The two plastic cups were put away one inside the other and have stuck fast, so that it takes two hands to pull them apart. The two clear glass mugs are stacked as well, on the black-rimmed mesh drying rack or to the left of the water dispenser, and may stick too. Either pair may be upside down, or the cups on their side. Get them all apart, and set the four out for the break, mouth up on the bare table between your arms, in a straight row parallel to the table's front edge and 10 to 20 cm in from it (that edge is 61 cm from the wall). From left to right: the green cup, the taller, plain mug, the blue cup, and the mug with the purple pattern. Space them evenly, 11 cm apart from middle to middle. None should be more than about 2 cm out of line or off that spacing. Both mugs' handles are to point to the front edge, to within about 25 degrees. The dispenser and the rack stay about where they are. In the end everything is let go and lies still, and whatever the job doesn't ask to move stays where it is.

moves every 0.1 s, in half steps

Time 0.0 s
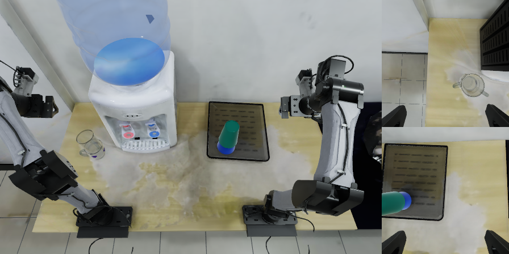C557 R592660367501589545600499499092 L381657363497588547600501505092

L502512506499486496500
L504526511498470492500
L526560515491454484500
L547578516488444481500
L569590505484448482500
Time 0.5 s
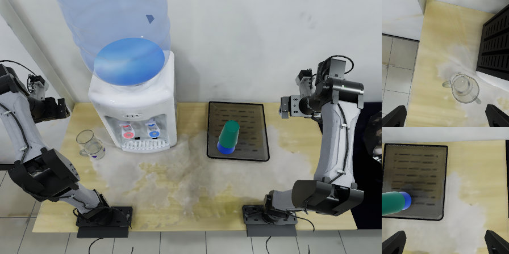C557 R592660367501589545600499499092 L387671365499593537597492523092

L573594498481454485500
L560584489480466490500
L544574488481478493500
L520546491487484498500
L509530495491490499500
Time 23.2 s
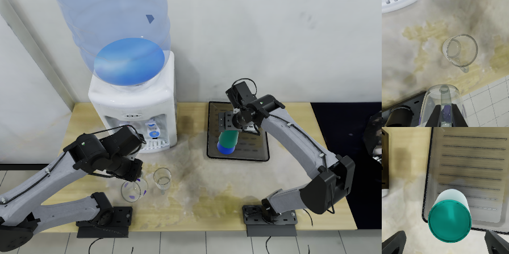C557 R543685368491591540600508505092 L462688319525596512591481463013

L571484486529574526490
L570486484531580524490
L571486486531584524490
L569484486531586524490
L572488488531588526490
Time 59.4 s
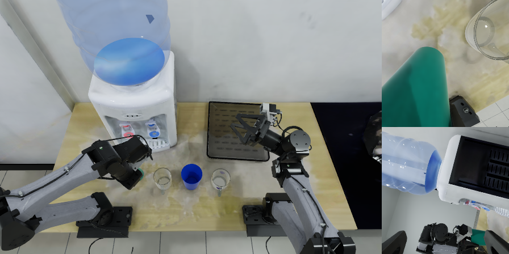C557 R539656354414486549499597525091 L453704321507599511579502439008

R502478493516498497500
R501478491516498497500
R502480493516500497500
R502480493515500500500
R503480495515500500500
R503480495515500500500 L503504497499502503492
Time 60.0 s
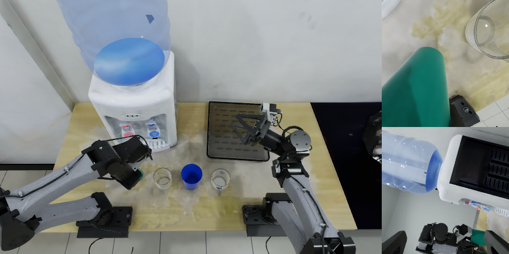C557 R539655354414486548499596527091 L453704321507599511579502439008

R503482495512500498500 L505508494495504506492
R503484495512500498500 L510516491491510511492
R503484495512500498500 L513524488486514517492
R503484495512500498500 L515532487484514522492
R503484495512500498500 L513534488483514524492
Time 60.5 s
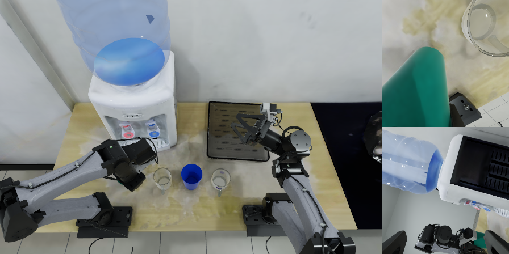C557 R539655354414486548499596527091 L454708319498600504575504434008

R503484495512500498500 L510530493485510524492
R503484495510500499500 L507528496486506521492
R501486496510500499500 L506522500489504518492
R501490496506500500500 L507516502492502513492
R499494498 L509508503494502508492
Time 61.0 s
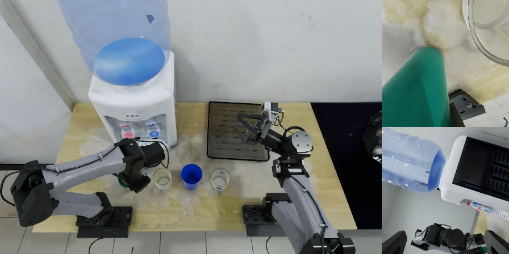C557 R539654354414484548500595531091 L454713317485599495572507431008

R499496498 L510504505
L512500505499502503540
L513498506500502500540
L510492505502502499530
L509488503503502497500
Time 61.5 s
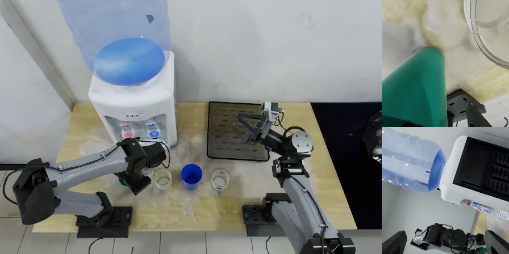C557 R539654354414484548500595531091 L453714317483598494572508431048

L512466505508502487500
L516444505516504478500
L525414511524506465500
L530396514529506459500
L545390523532512456500
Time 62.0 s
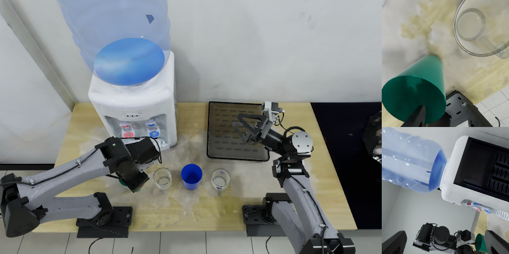C557 R539653353414484548500595532091 L457701319504600508573503431048

L559388534535518453500
L568398541537522457540
L574404548539524456540
L566424542533520464524
L559436540528516470500
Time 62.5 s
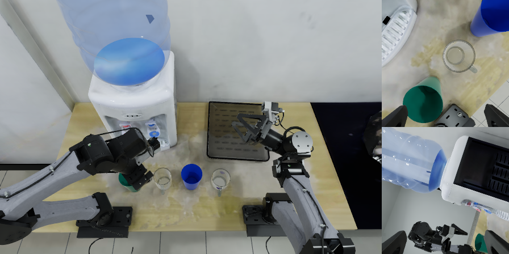C557 R539653353414484548500595532091 L464687323525594522566500425090

L546450532520510477500
L540458525517508480500
L534464523514506483500
L532466521514506483500
L532468521514504483500
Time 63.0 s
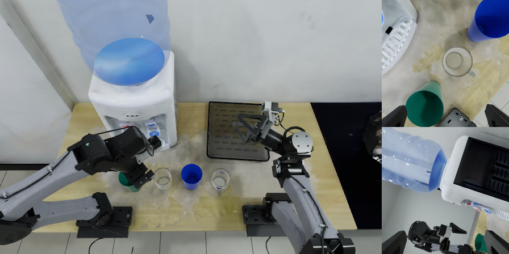C557 R539653353414484548500595532091 L466685324528593524564501423091

L532468521514504483500
L532468521514504483500
L530468522514504485500
L530468522512504486500
L529468520512504486500
L531468519512504484500
L529468520512502484500
L529468520512502486500
L529468520512502486500
L529468520512502486500
L531468519512502484500
L531468519512502484500
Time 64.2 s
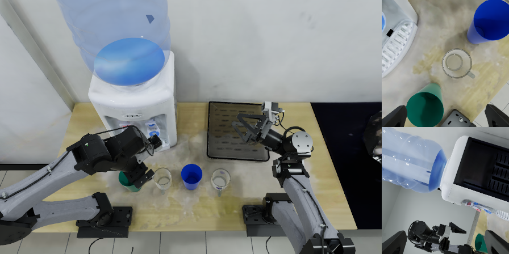C557 R539653353414484548500595532091 L466684325529592525564501423091

L529474518510502486500
L524478515509502489500
L523480514509502489500
L521480514509502489500
L521480514507502489500
L521480514507502489500
L521480514507502489500
L521480514507502489500
L521480514510502491500
L521480514510502491500
L521480514509502489500
L521480514507502489500
L521480514507502489500
L521480512507502489500
L521480514508502491500
L521480514508502491500
L521480514508502491500
L521482512507502489500
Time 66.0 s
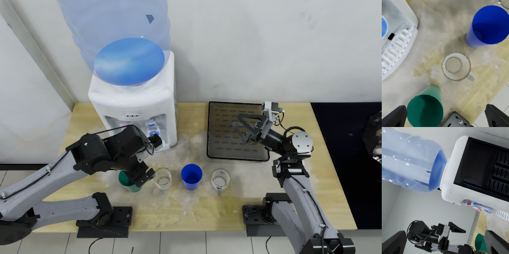C557 R539653353414484548500595532091 L467684325530592526564501423091

done
